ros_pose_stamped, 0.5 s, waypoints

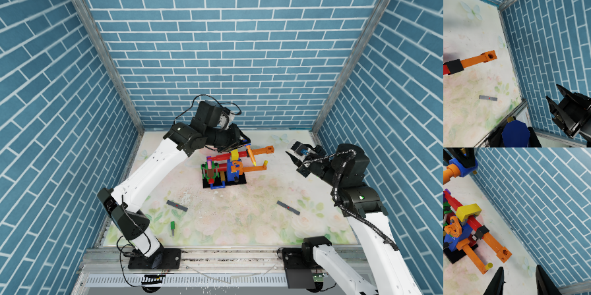R 274 -206 374, 84 49 -26, 53 -61 59, 30. L 301 -46 385, 29 -81 -50, -21 -57 79, 22. Camera -123 35 861, 64 0 -77, 0 -100 -1
right_pose: {position: {x: 0.2741, y: -0.2058, z: 0.3741}, orientation: {x: 0.658, y: 0.443, z: 0.608, w: 0.040}}
right_gripper: {position: 0.0300}
left_pose: {position: {x: 0.3010, y: -0.0457, z: 0.3854}, orientation: {x: 0.867, y: -0.025, z: 0.181, w: 0.463}}
left_gripper: {position: 0.0219}

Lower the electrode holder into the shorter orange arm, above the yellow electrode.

right_pose: {position: {x: 0.2850, y: -0.2731, z: 0.3035}, orientation: {x: 0.858, y: 0.259, z: 0.443, w: -0.019}}
right_gripper: {position: 0.0301}
left_pose: {position: {x: 0.3715, y: -0.1153, z: 0.4009}, orientation: {x: 0.826, y: -0.083, z: 0.466, w: 0.306}}
left_gripper: {position: 0.0000}
